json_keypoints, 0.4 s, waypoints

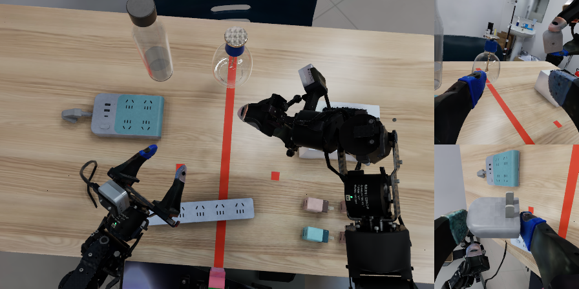R 354 -35 207, 30 76 -58, -3 -60 -80, 46. L 278 103 182, 85 -50 17, -53 -81 25, 64. Camera 158 18 769, 25 0 -97, 7 -100 2
{"right": {"points": [318.1, -126.1, 276.6, 355.1, -15.3, 233.7, 353.2, -54.6, 181.0]}, "left": {"points": [175.7, 162.5, 161.2, 255.7, 68.6, 192.2, 299.8, 136.8, 171.3]}}

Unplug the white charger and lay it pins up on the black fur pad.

{"right": {"points": [294.1, -164.5, 268.3, 366.7, -91.5, 201.1, 368.2, -137.5, 173.9]}, "left": {"points": [147.5, 206.4, 195.5, 223.5, 101.0, 192.2, 275.7, 186.2, 187.3]}}
